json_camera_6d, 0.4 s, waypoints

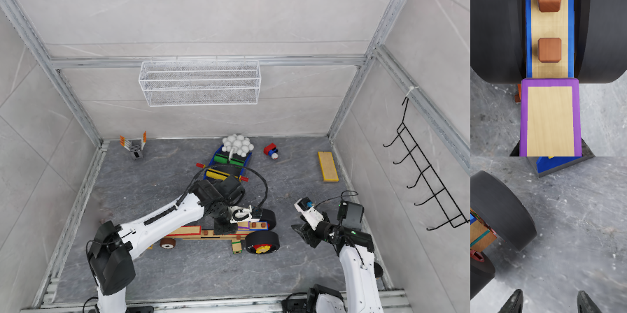R 216 226 817, -52 -1 85, 72 -53 44, 45. L -9 234 803, 30 58 76, 6 78 -62, 32. Camera 912, 2 -61 -79
{"right": {"position": [0.216, 0.226, 0.817], "rotation": [-0.448, -0.848, -0.283, 0.725, -0.530, 0.441], "gripper": 0.045}, "left": {"position": [-0.009, 0.234, 0.803], "rotation": [0.953, -0.232, -0.196, 0.062, 0.781, -0.621], "gripper": 0.032}}

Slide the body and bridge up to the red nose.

{"right": {"position": [0.216, 0.225, 0.817], "rotation": [-0.448, -0.848, -0.284, 0.725, -0.530, 0.440], "gripper": 0.045}, "left": {"position": [-0.061, 0.197, 0.779], "rotation": [0.910, -0.388, -0.144, 0.246, 0.788, -0.564], "gripper": 0.000}}
